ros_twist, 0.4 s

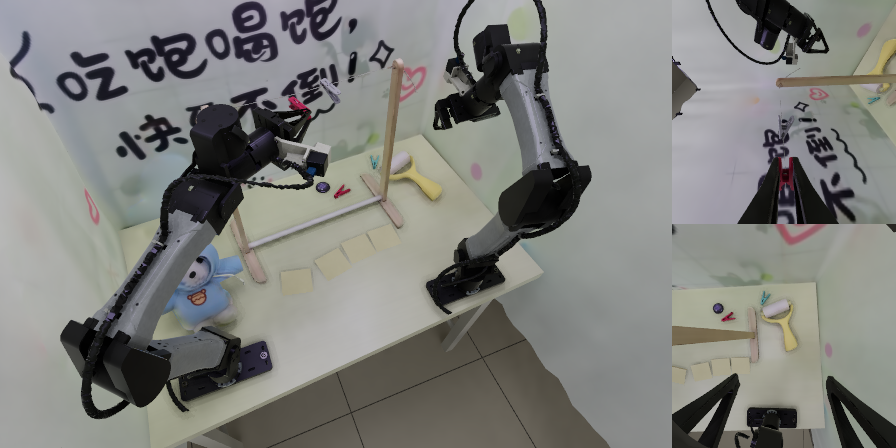R 277 -357 302, 47 0 -88, 0 -100 0, 93. L 239 18 444, 49 -87 -2, -1 2 -100, 15. Camera -295 157 878, 55 -20 -81, -35 -94 0

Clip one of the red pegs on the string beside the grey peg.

right_twist: {linear: {x: 0.000, y: 0.000, z: 0.000}, angular: {x: 0.00, y: 0.00, z: 0.00}}
right_gripper: {position: 0.093}
left_twist: {linear: {x: 0.012, y: -0.006, z: -0.003}, angular: {x: 0.00, y: 0.00, z: 0.00}}
left_gripper: {position: 0.010}
